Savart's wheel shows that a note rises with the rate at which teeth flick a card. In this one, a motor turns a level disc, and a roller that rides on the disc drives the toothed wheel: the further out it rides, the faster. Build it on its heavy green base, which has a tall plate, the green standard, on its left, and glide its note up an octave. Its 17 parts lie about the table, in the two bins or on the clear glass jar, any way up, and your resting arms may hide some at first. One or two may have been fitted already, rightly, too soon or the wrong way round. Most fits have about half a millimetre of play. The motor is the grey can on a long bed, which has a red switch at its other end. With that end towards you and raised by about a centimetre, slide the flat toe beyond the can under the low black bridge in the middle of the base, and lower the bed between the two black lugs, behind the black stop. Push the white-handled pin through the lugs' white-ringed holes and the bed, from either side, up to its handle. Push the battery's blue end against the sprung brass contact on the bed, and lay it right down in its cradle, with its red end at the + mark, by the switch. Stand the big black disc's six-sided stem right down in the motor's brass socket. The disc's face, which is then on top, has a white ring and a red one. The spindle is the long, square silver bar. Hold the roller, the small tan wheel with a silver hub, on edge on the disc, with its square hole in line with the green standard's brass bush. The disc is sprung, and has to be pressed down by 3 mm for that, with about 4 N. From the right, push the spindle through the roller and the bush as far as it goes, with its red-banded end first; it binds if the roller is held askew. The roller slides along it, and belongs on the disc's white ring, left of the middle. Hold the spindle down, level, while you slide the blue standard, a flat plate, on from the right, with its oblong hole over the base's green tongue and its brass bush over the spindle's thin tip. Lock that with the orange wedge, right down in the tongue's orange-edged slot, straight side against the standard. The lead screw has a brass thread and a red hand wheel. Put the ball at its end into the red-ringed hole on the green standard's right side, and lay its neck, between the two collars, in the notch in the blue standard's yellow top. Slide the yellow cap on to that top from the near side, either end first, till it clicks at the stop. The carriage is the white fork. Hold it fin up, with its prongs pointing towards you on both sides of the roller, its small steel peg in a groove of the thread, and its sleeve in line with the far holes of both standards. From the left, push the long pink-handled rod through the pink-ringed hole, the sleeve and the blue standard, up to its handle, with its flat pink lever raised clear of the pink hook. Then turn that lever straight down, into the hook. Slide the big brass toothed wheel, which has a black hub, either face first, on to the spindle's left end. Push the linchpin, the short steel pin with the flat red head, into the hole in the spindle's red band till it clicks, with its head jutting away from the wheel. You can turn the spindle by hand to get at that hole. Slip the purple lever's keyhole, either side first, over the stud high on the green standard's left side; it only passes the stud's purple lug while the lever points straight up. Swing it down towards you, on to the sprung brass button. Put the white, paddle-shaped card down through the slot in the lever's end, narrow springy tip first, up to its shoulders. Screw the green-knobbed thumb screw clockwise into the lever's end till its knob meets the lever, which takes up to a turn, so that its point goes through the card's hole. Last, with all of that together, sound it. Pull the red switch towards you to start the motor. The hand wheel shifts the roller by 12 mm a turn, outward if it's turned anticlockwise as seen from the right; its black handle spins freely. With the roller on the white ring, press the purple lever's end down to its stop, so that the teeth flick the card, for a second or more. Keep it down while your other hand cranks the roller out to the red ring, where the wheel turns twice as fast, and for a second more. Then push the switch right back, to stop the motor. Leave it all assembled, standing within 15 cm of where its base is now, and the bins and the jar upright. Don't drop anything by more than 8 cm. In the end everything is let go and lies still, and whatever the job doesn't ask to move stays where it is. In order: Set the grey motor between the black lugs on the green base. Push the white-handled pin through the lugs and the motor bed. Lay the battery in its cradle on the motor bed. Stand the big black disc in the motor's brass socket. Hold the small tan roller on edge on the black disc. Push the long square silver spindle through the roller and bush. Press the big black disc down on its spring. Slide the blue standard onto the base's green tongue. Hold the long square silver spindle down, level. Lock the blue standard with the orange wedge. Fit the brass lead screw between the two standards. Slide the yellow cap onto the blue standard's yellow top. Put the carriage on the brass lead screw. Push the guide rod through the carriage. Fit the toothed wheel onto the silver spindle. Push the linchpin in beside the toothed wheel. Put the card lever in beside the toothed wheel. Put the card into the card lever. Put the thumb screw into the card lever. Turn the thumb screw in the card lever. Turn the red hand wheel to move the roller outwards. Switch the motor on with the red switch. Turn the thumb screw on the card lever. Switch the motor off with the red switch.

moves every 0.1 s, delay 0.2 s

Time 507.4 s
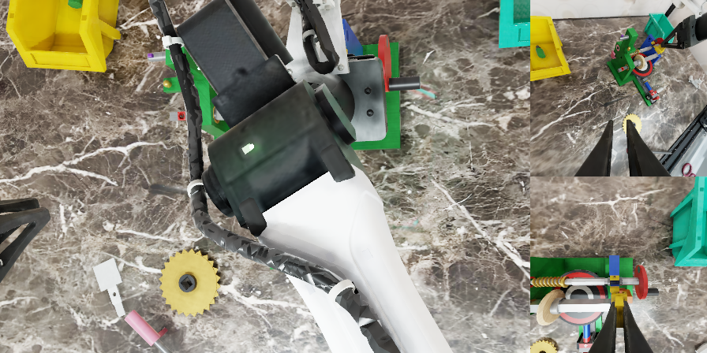C571 R470638284505591542600495498010 L398626254551572548583474451018

R495498499
R495498499
R495498499
R495498499
R495498499
R495498499
R495498499
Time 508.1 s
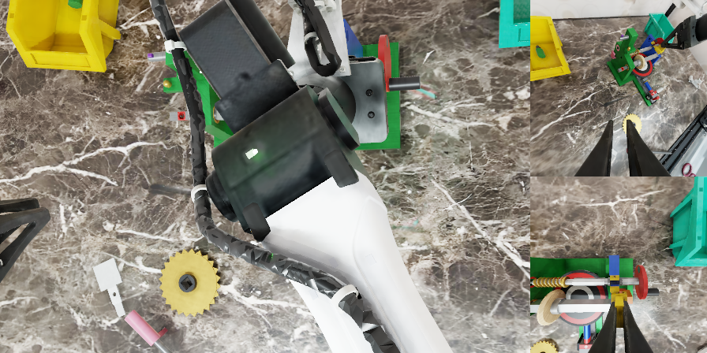C571 R470638283505591542600496498010 L398626254551572548583474451018

R495498499
R495498499
R495498499
R495498499
R495498499
R496498499
R496498499
R496498499
R496498499
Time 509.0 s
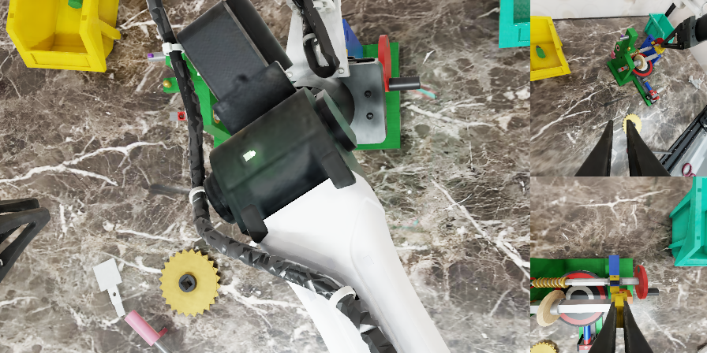C571 R470638283506590543600495497010 L398626254551572548583474451018

R496498499
R496498499
R496497498
R497496496
R497495495
R497495493501499501491
R496495492
R495495490
R495496492
R495496493
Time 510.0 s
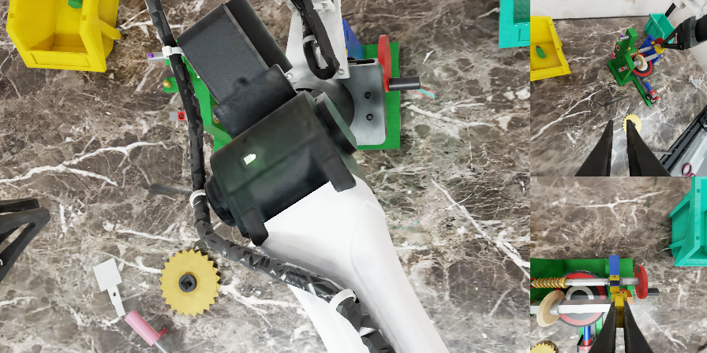C571 R470638283506590544600495497010 L398626254551572548583474451018

R496497495
R496498497
R496498497
R496498496
R496498497
R496498497
R496498497
R496498497
R496498497
R497498497
R497498497
R497498497
R497498497
R498498497
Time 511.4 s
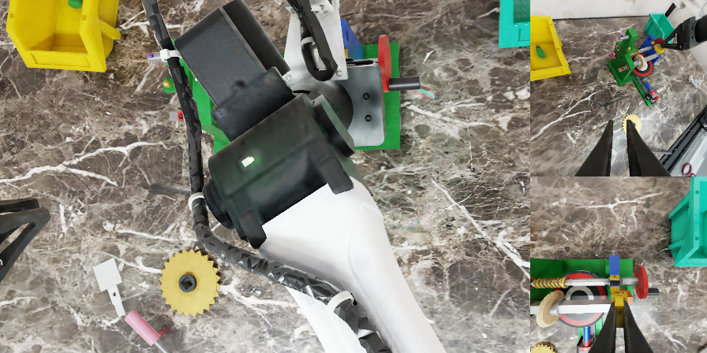C571 R470638283506590544600495497010 L398626254551572548583474451018

R500498498
R500498498
R500498498
R500498498
R500498498
R500498498
R500498498
R500498498
R500498498
R500498498
R500498498
R500498498
R500499498
R500498498
R500498498
R499498498
R498498498
R497498498
R497498498
R497497498
R497498498
R497497498
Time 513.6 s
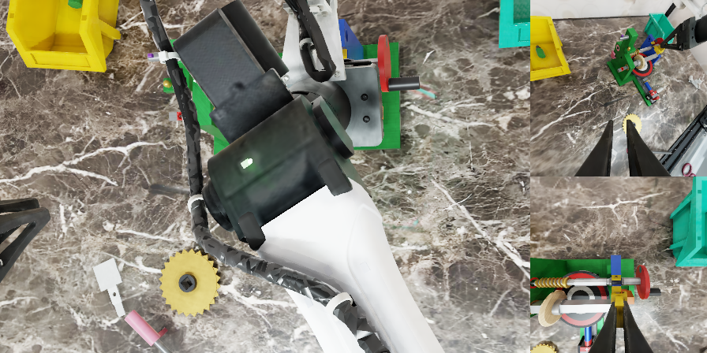C571 R469638283505589544600496497009 L398626254551572548583474451018

R497497498
R497497498
R497497498
R497497499
R497498500
R501499502
R512501507502503498491
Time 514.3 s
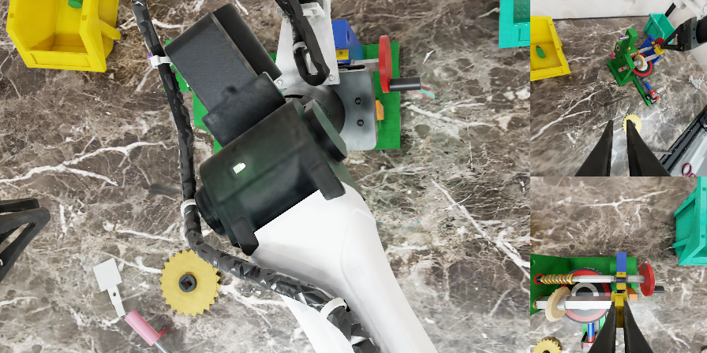C571 R465637281501590543600499501010 L398626254551572548583474451018

R515501508502504497491
R514501507502504497491
R513502505501503497491
R509502503501502497491
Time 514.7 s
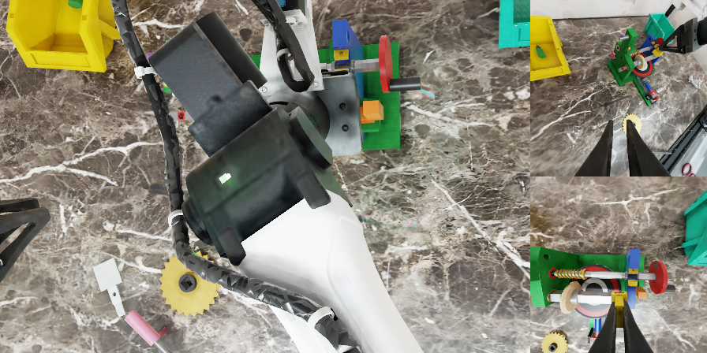C571 R465637281501590544600499500010 L398626254551572548583474451018

R505502500
R502502499
R501502498
hold
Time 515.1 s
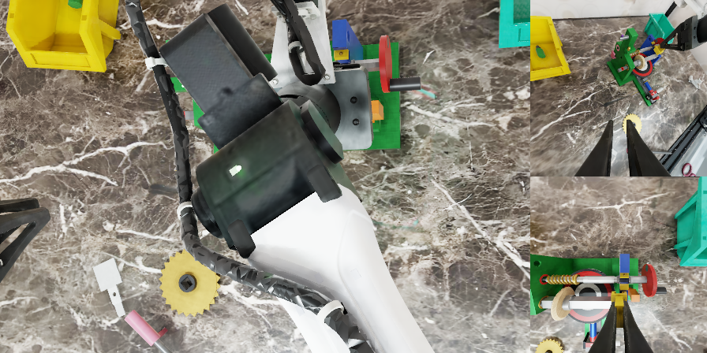C571 R467637282504589544600497498010 L398626254551572548583474451018

hold
hold
hold
hold
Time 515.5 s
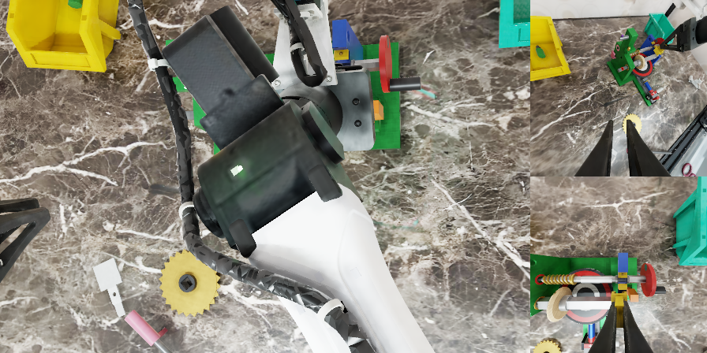C571 R467638282504590544600496498010 L398626254551572548583474451018

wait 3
R501501500
R503501500
R504501501
R505500501
R504499502
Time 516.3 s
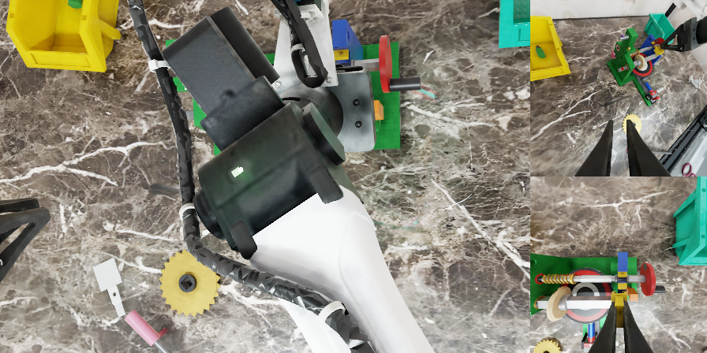C571 R468638282504590544600496498010 L398626254551572548583474451018

R503499502
R501499502
R501500502
R501500502
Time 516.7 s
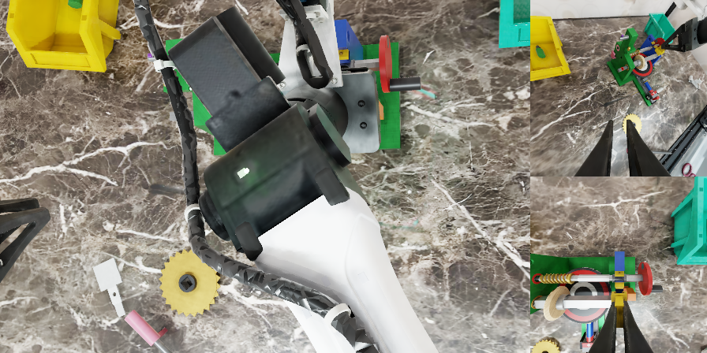C571 R469638282504590544600496498010 L398626254551572548583474451018

R501500502
hold
hold
hold
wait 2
